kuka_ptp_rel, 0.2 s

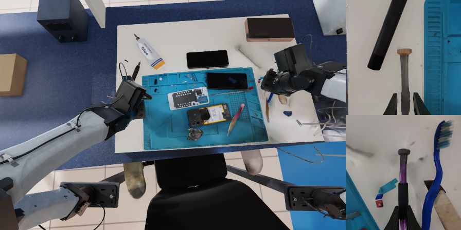R joints 21 119 78 -33 13 40, 421 -277 9, 33 -12 -94, -34 -94 -1, 11. L joints -30 100 51 -21 -13 -33, 324 253 13, 41 2 -91, 8 -100 1, 24. Camera 160 100 608, 22 1 -98, 1 -100 -1

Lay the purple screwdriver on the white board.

R: PTP_REL {A1 0.04, A2 -3.09, A3 -0.62, A4 -0.17, A5 -0.06, A6 0.07}
R: GRIP(0.0)
L: PTP_REL {A1 -0.23, A2 -4.05, A3 -0.70, A4 -0.75, A5 -0.39, A6 -0.07}
L: GRIP(23.7)
